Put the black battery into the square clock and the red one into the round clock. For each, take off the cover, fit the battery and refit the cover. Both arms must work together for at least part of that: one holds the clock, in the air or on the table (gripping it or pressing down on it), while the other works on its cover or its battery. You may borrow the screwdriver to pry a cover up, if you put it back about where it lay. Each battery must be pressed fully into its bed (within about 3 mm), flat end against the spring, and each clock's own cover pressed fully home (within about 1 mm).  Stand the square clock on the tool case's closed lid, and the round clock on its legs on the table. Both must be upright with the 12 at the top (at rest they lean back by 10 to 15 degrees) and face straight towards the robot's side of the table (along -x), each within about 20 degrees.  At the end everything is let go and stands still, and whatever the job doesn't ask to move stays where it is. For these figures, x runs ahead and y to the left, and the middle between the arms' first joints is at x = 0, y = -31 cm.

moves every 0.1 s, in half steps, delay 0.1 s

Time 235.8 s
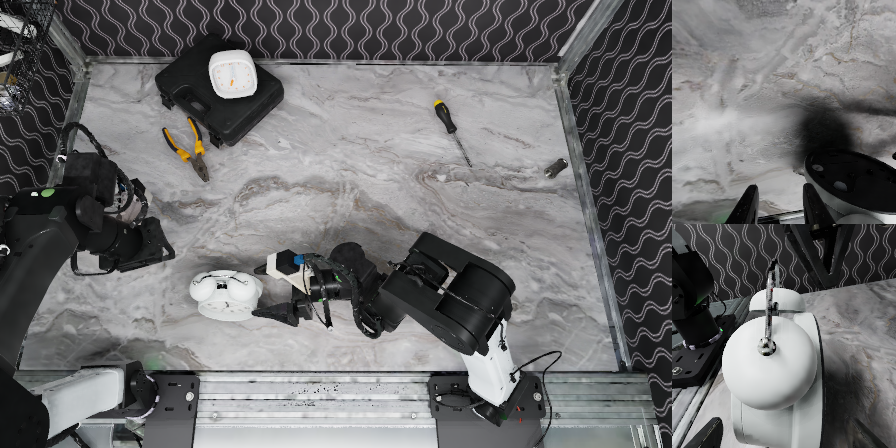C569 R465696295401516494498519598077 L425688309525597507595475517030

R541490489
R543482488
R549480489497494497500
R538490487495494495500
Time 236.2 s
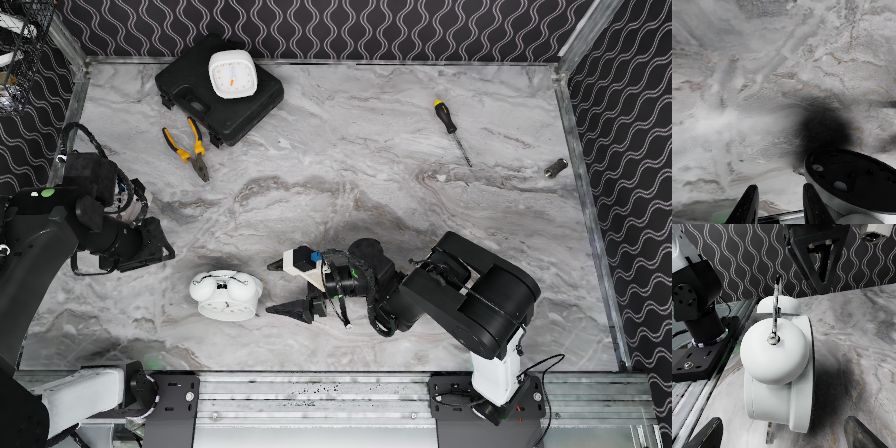C569 R472692296401514495497517598077 L425688309525597507595475517030

R524506487494494493500
R511524483492494492500
R511530483490496490500
R509526484492496492500
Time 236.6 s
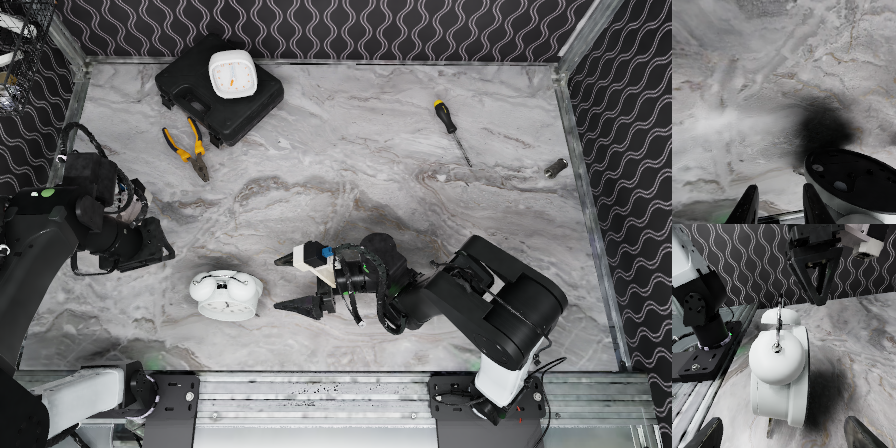C569 R474688296401513495497516599077 L425688309525597507595475517030

R509526486492496492500
R506520488492498494500
R503514493495498497500
R501508496
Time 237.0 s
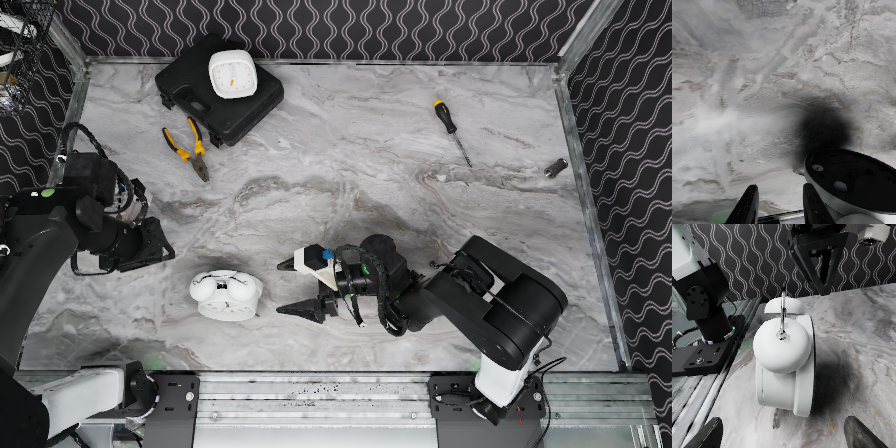C569 R476690295401515493496519598077 L425688309525597507595475517030

R502506498
R500506500
R500506500
R500504500
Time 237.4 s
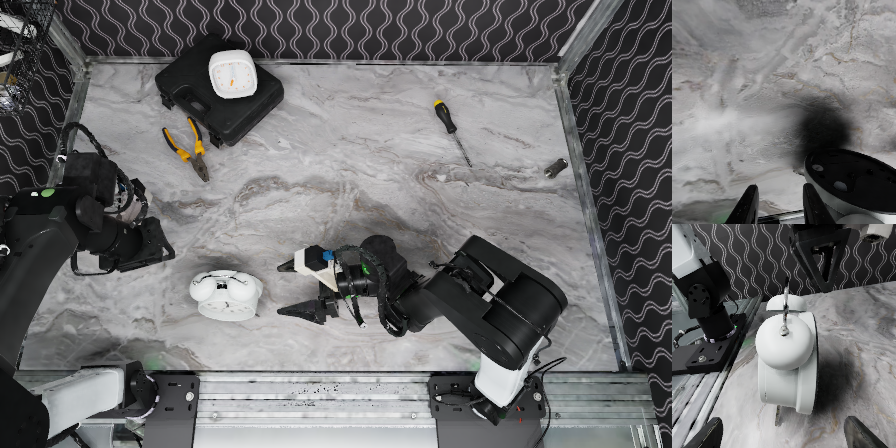C569 R476691294402515492495519598077 L425688309525597507595475517030

hold
hold
hold
hold
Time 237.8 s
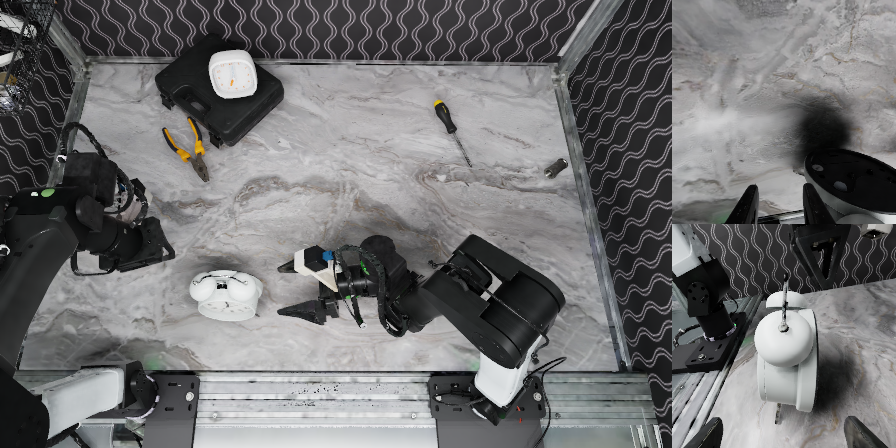C569 R476691294402516492496520598077 L425688309525597507595475517030

hold
hold
hold
hold
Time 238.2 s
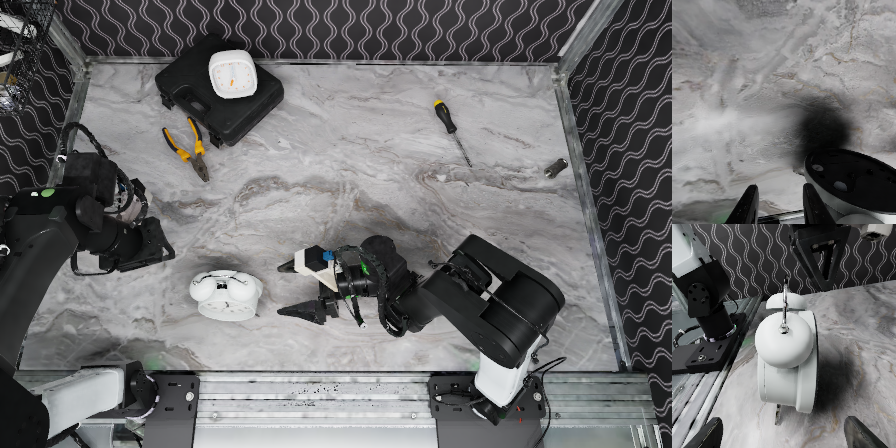C569 R476691294401515492495519598077 L425688309525597507595475517030

hold
hold
hold
hold
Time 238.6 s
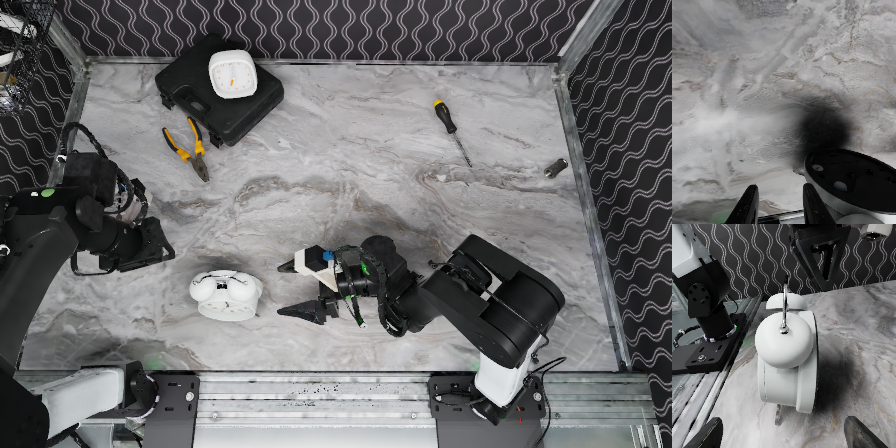C569 R476691294401515492495520598077 L425688309525597507595475517030

hold
hold
hold
hold
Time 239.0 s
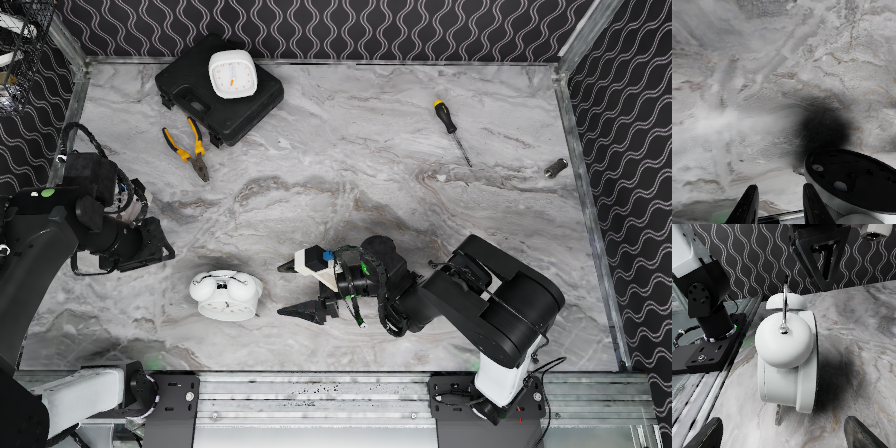C569 R476691294401515492495520598077 L425688309525597507595475517030

done
